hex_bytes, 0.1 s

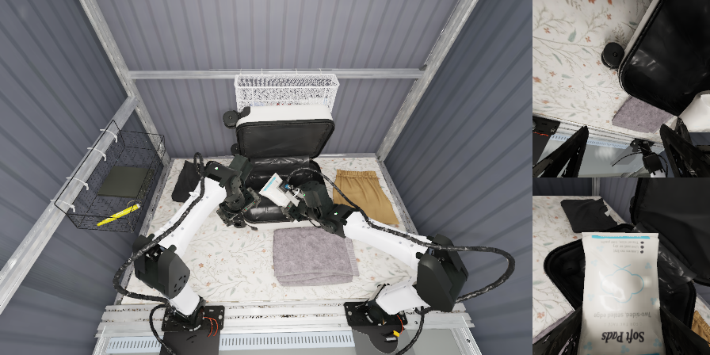R 86 696 470, -48 56 67, 63 -31 71, 81. L -75 681 402, 18 98 12, 77 -22 60, 92. Camera 882, 0 77 64, 100 -1 0

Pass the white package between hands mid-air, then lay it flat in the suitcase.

81B86784888F7A67FC2BF82A73D81884D826857000
